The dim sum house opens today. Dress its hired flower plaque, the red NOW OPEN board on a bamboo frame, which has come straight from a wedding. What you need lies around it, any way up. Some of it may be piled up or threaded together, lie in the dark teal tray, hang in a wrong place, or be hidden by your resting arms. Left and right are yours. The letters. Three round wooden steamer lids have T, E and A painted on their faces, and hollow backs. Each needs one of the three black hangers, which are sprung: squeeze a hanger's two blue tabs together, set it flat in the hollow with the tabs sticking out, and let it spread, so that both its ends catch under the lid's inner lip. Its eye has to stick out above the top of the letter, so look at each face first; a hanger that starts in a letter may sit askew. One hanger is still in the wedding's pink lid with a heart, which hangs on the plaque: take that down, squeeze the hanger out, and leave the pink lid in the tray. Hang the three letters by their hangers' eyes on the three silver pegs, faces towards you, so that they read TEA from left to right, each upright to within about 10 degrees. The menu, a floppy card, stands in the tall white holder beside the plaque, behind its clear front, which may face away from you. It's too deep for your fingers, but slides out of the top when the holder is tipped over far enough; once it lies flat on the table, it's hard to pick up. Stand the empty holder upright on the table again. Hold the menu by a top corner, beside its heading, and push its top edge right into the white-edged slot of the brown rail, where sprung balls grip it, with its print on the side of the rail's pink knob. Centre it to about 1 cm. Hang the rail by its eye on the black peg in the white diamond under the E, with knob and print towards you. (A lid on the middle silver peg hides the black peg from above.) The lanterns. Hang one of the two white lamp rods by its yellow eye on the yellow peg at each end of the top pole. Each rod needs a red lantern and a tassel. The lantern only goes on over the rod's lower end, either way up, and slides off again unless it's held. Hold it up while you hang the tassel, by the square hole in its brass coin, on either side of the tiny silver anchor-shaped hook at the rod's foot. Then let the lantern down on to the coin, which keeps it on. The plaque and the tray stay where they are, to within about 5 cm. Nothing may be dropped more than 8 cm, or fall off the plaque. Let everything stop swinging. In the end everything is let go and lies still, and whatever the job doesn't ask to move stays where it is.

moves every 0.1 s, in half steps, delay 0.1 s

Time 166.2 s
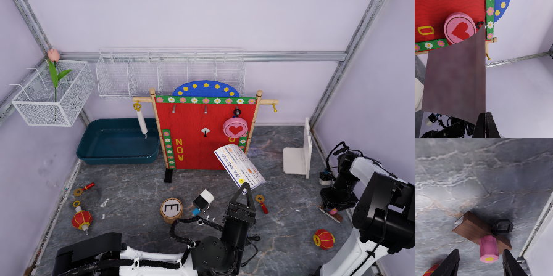C548 R616693340509598482599492507044 L526622324529479593503403477002

R512520498
R510508501502502500500
R510504501
R510504501
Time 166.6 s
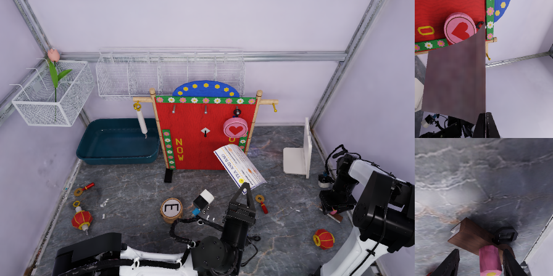C548 R616696339509598481599492507044 L526622324529479593503403477002

R510504501502504500463
R510504501502504500463
R506508501502504502479
R508508503506508501489
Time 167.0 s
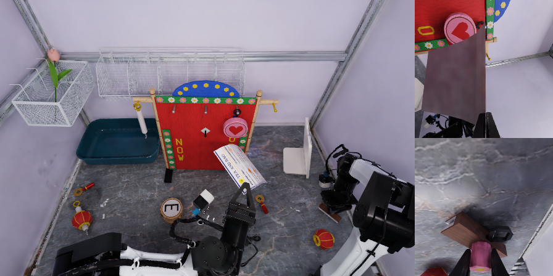C548 R616695338510597480599491508019 L526622324529479593503403477002

R506508503506506501489
R507508505504506501489
R501484496501506504490
R496460486497506504490
R501446492499506504490
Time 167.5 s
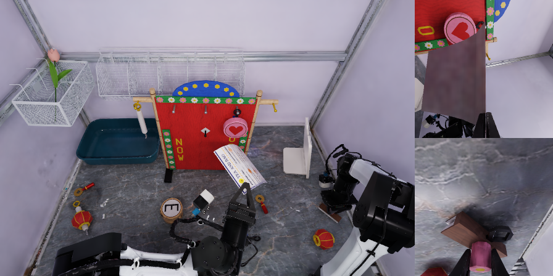C548 R616694337509597478599492508019 L526622324529479593503403477002

R507434505506506501490
R512444516512506498490
R512458516514506496490
R510466513512506496490
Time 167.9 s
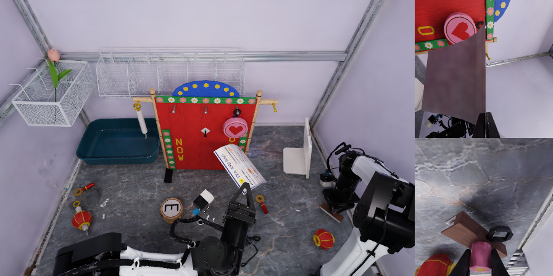C548 R616690337509597477599493508019 L526622324529479593503403477002

R510468513512506496490
R510468513512506496490
R510468515514506496490
R510468515514506496490
R510472513512504496490
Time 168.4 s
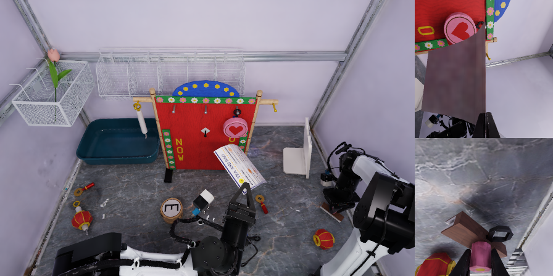C548 R616689338509597478599492508019 L526622324529479593503403477002

R507482509508504499490
R501494504
hold
R498504498
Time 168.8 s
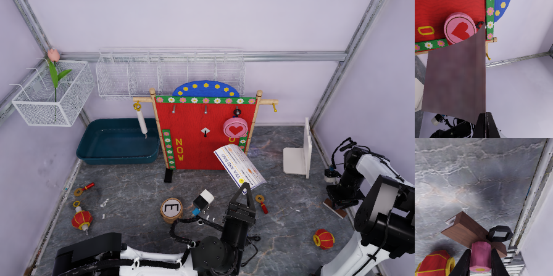C548 R617686339510598482599491506019 L526622324529479593503403477002

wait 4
R479498495496492503490
R458494490492484503490
R419488485487468506490
R382480482485452506490
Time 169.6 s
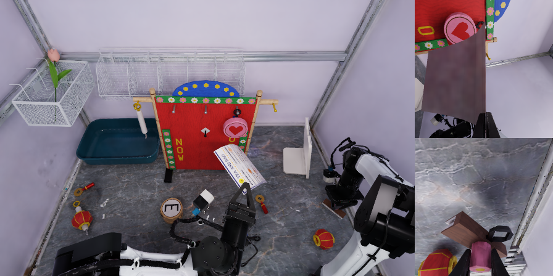C548 R615686339509598481599492508019 L526622324529479593503403477002

R377482486486446504490
R389486489490448503490
R427510496494464501490
R453532498498474500490
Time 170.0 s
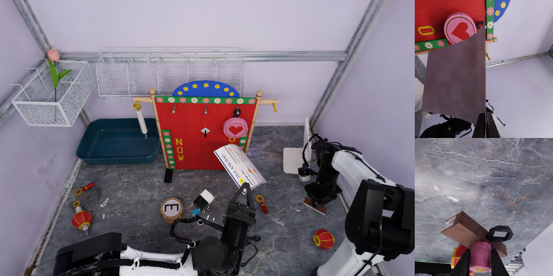C548 R594683339513597481593494535019 L526622324529479593503403477002

R477550497498484500490
R488558502500490500490
R494558501498492500490
R494558497496492501490
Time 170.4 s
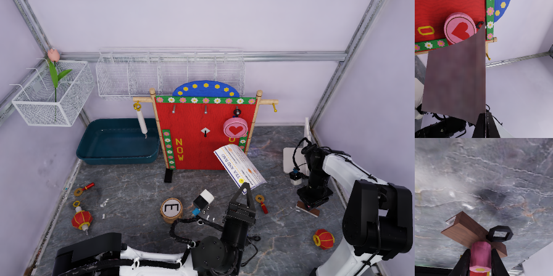C548 R592688338514597481592494538019 L526622324529479593503403477002

R493548491492492501490
R492532487490492501490
R493522491492492501490
R493518491494492501490
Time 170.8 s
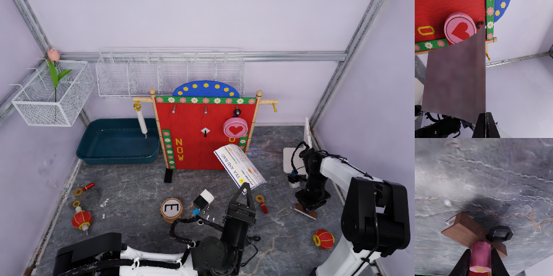C548 R592692338514597480592495539019 L526622324529479593503403477002

R493518491494492501490
R493518491492492501490
R493518491492492501490
R493518491492492501490
R493516491494494501490
R497512492
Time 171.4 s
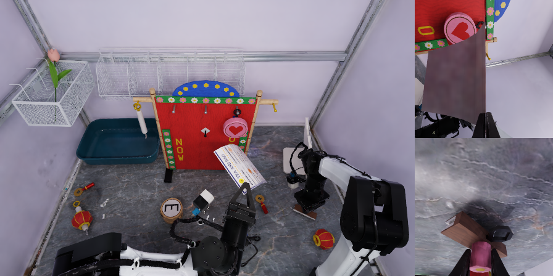C548 R591693337514597478591496541019 L526622324529479593503403477002

R499504496
hold
hold
hold
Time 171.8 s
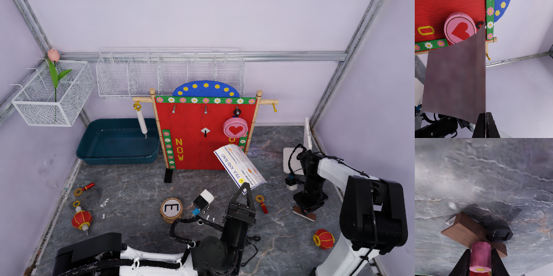C548 R591694337514597478591497542019 L526622324529479593503403477002

hold
R500500500500500500522
R500500500500500500522
R500500500500500500516
hold
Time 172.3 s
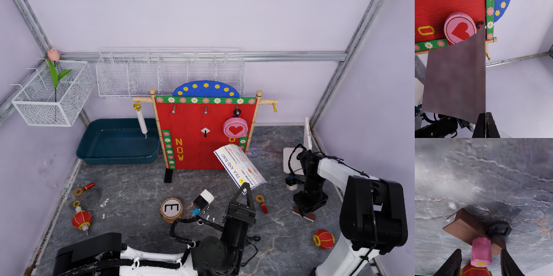C548 R591694337514597478591497542040 L526622324529479593503403477002

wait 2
R496478488494500501500
R491456479488500504500
R488426489494510503500
R489400510506522501500
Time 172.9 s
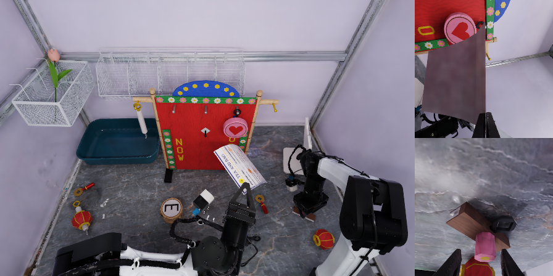C548 R590691335513596474591499542040 L526622324529479593503403477002

R493408521522546501500
R495424523534568499500
R496444513534584501500
R499456508533594502500
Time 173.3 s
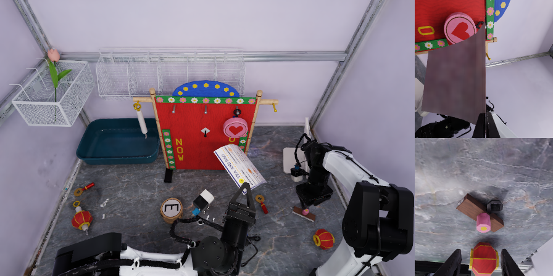C548 R589681339509598483598495521040 L526622324529479593503403477002

R503466508533598504500
R505470507533600506500
R506482511531590506500
R508494517529582504500
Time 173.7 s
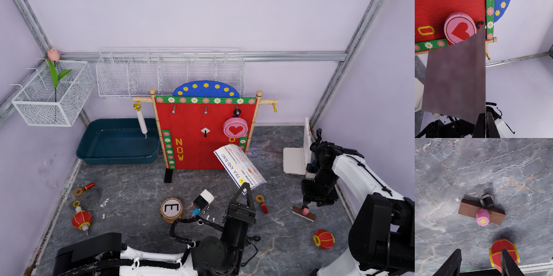C548 R591677339503600492597496476040 L526622324529479593503403477002

R506510511521558503500
R505520507514538500500
R505510505510522501500
R507496507508514499500
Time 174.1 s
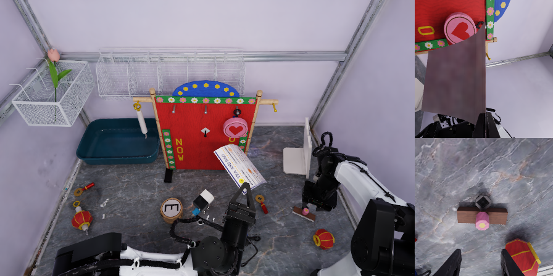C548 R592682338500600494590497457040 L526622324529479593503403477002

R508488511510510499500
R507486509510510499500
R507486509510508499500
R507486509508508499500
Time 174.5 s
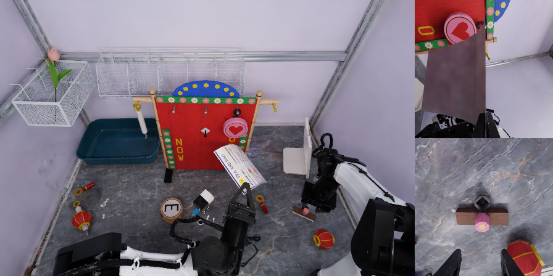C548 R592682338500600495590497456040 L526622324529479593503403477002

R507486509508508499500
R507486507508508499500
R505486507508506499500
R503488508508504499500
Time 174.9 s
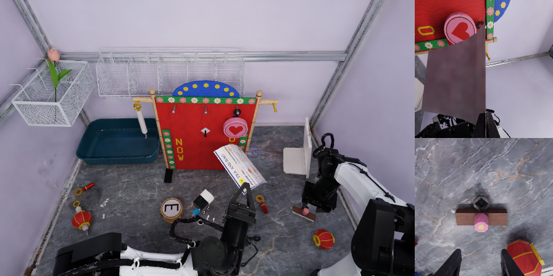C548 R592681338501600496589498454040 L526622324529479593503403477002

R503492506
R501498504
hold
hold
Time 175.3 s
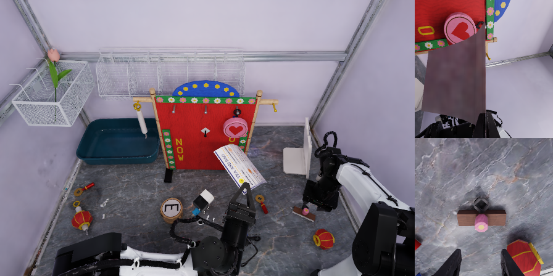C548 R593680339501600499588499453040 L526622324529479593503403477002

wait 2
R502518512506498499500
R503534524514498498500
R502550518512498498500
R500556512508498499500
R501552510
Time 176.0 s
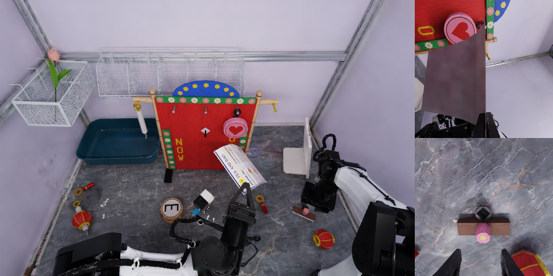C548 R593685340501600503588500453040 L526622324529479593503403477002

R501554506
R498552502498498502500
R497552496494498503500
R497538492492498503500
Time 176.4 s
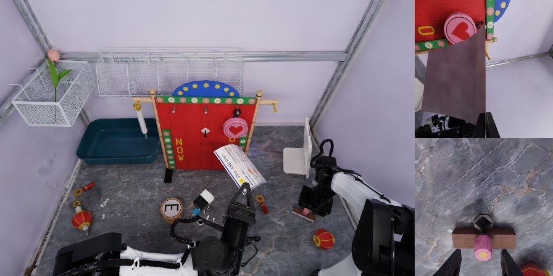C548 R593691340501600504588501453040 L526622324529479593503403477002

R498528488492498501500
R499518490492498501500
R499518490492498501500
R499516490492498501467
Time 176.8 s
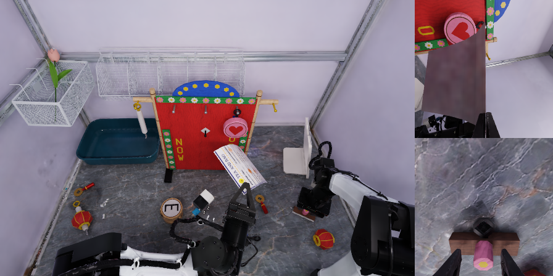C548 R592693340501600504588501453040 L526622324529479593503403477002

R499516490494498501467
R499516490494498501483
R499518490492498501489
R499518490494498501489
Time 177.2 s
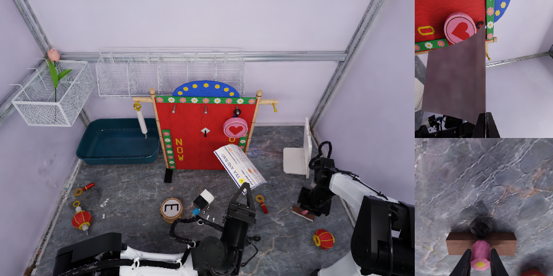C548 R592693340501600504588501453018 L526622324529479593503403477002

R499518490494498501489
R495496480488498502490
R494474469484498504490
R497458478488498502490
R499444492494498501490
R504448512504498499490
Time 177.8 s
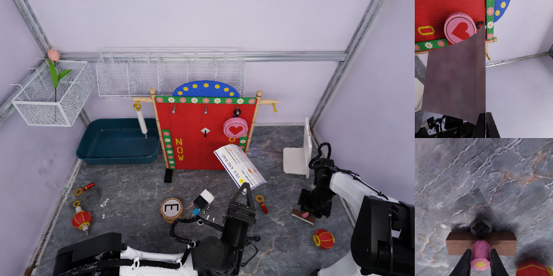C548 R592692337499600498588500453018 L526622324529479593503403477002

R504458518510498497490
R504470512508498497490
R503472510508498497490
R503472510508498499490
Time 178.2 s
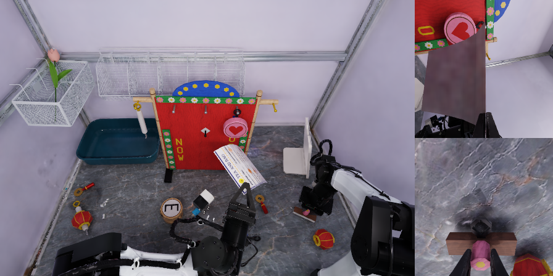C548 R592689338499600498588500453018 L526622324529479593503403477002

R503472510508498499490
R503472510508498499490
R503472510508498497490
R503474510508498497490
R501482510
R501494504
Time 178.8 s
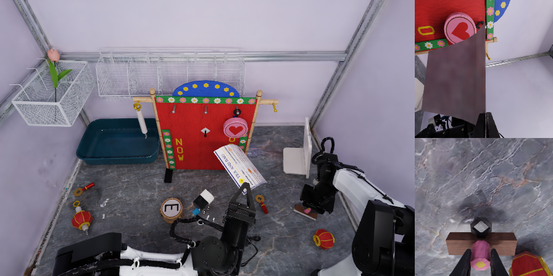C548 R592685339500600502588501453018 L526622324529479593503403477002

hold
hold
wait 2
R481494509503490510490 L509522491499502508499
R462486515509482519490 L516544484500506516499
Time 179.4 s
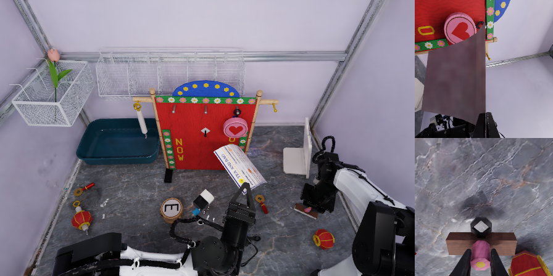C548 R592685339500600502589501454018 L526622324529479593503403477002

R436464531518462528490 L523578489497516553499
R415444544529444534490 L525604495495524585499
R398424550539428537490 L514602502491530600499
R392412549543420537490 L499582506487530601499
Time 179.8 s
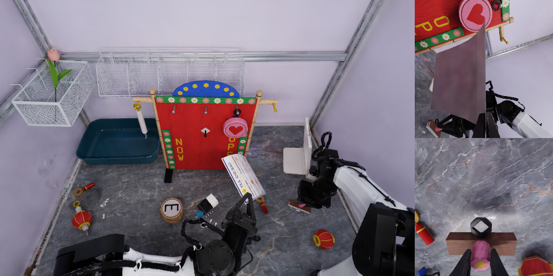C548 R583679344485598511595517475018 L529638322542494590533408479002

R388406539547416534490 L483568510481530595499
R387404531549414534490 L479574507475530596499
R388400519553414531490 L479568507470528591499
R389396513555414531490 L476556505467528585499
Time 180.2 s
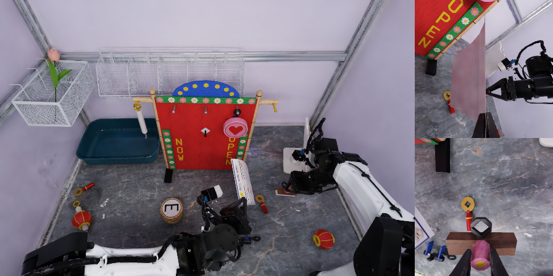C548 R567665349465591522593531519018 L527648325551525583567428481002

R390390505558414528490 L479534509469522569499
R391386499560416528490 L481514511473518556499
R393382488563418530490 L490496513483510537499
R396380480565418530490 L496492517491506523499
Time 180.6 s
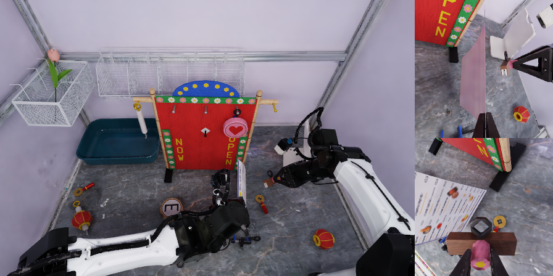C548 R553649349445579528573529562018 L525649327548549573582446482002

R401378469567420529490 L498498514498502514499
R404376463569422529490 L500492514503498506499
R412376457572426529490 L502484512
R419376456574428526490 L502476514506496497499
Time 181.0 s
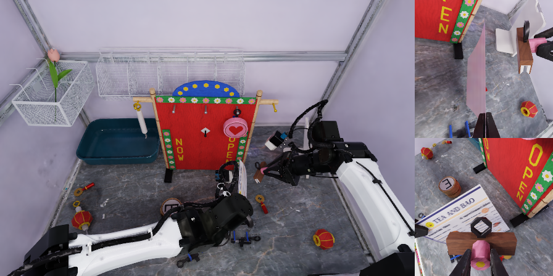C548 R541632343427563527542510590018 L525651327546554570585451482002

R425398468571440521490 L502474514506496497499
R429420479569450517490 L502476512506496497499
R431466497550466513490 L502476512506496497499
R433502513536480509490 L502478512506496497499
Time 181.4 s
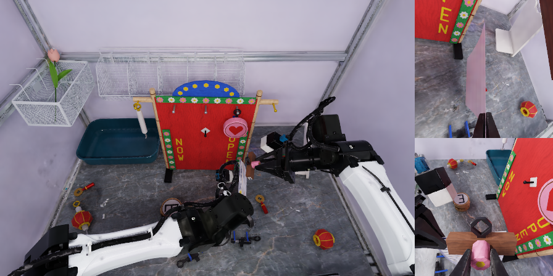C548 R531620338417550525517480597018 L525650327546554570585451482002

R443530512513488508490 L500480512506498497499
R453538508499494506490 L497488510
R473524506495500505490 L497494508
R482516502493502505490 L499494504
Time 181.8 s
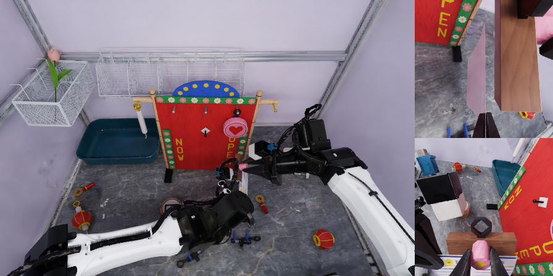C548 R524624338415548521511477597018 L525648329546553571585451482002

R490512503492502503490 L500494502
R492510503494502503490 L502496502
R492508503
R492508503
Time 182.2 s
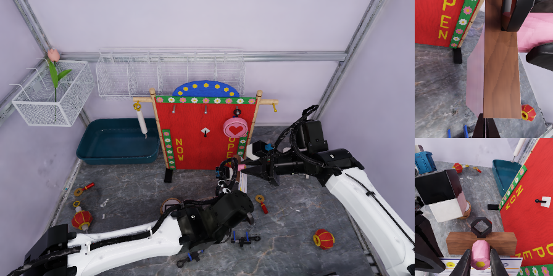C548 R524625338415548521512479597018 L525648329546552572585450482002

R492508501
R492508501
R494506501
R496504503
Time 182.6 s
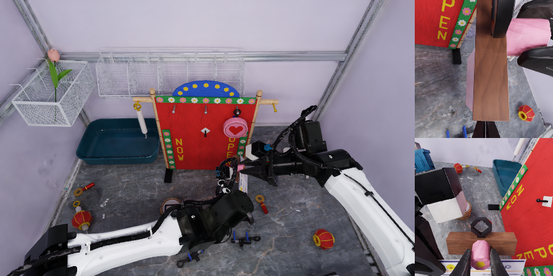C548 R523626338415548521513480597018 L526648329546551572585450481002

hold
hold
hold
hold
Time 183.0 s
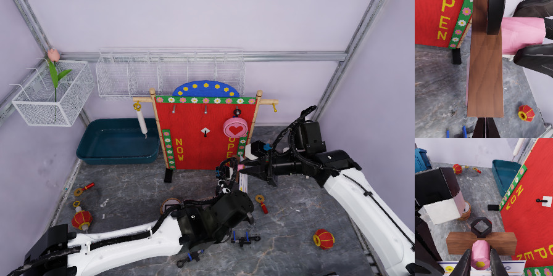C548 R523626338414547521513480597018 L526648329546551572585450481002

hold
R501506496498496500490
R501512492498494502490
R503518492498494502490
R505522491498494502490
R505512495
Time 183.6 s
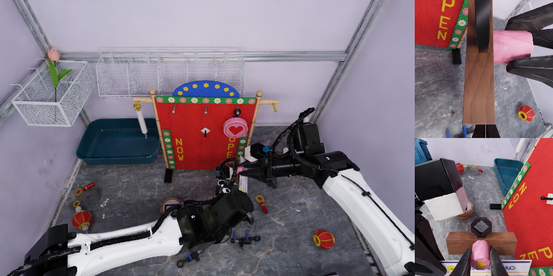C548 R523629337414548519512482598018 L526648329546551572585450481002

R506506499502496502490
R508506501
R508504503
R508504501
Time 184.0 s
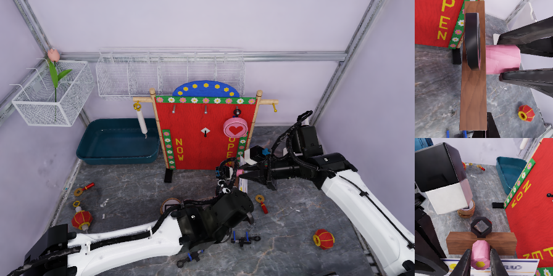C548 R523631337415548518511482598018 L526648329546551572585450481002

R504500501
hold
R504498501
R504498501
